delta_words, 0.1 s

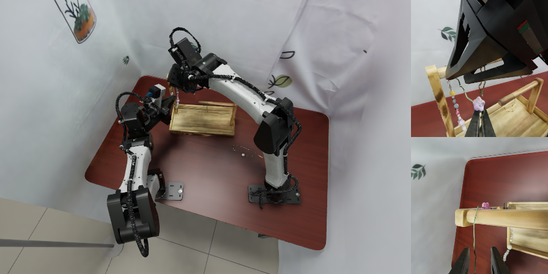R -118 615 547, -48 75 46, 82 57 -7, 23. L -128 641 494, 59 8 80, 80 -1 -59, 3. Camera 862, -1 89 46, 100 1 0

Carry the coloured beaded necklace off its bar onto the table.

R left 8 down 4 away 5 tipaway 0 open 1 L right 0 close 3
